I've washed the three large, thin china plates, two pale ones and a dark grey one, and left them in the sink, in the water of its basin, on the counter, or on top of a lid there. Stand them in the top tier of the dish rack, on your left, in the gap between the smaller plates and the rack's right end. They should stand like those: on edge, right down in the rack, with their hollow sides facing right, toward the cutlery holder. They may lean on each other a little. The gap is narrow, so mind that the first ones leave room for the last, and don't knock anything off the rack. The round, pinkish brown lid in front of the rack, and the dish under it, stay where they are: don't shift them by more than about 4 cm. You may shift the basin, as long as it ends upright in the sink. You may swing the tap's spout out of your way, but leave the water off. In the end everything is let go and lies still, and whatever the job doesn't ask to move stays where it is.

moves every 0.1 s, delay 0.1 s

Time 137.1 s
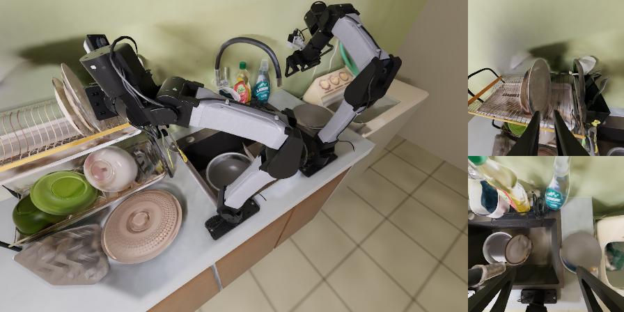C548 R563595453474589537583501555092 L423560354428519567569516570021

L569566564510534448500
L569565561506533447500
L570564558502532446500
L572562555497532447500
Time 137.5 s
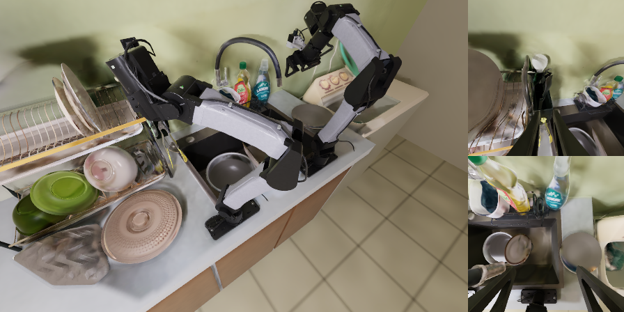C548 R563595453474589537583501555092 L442567375463525590591491540021

L572562552492531447500
L570566549486530448500
L569569547482529449500
L569570543478526452500
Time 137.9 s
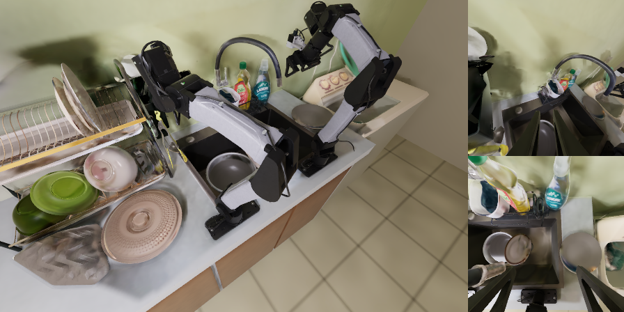C548 R563595453474589537583501555092 L463575394505529596593463506021

L569570541475525456500
L569571537472522460500
L568572535470521464500
L568576530467518468500
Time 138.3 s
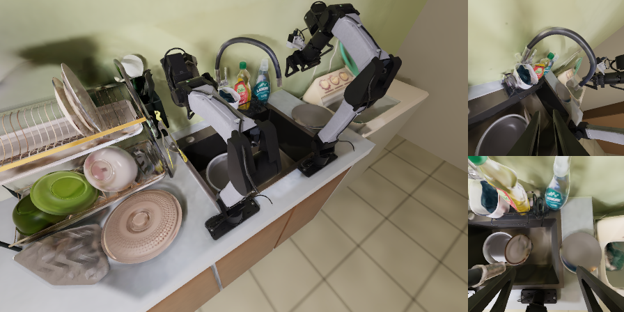C548 R563595453474589537583501555092 L484588410541533585577438487021

L567576527466517471500
L567579523465514475500
L566581521464512478500
L566583518464510482500
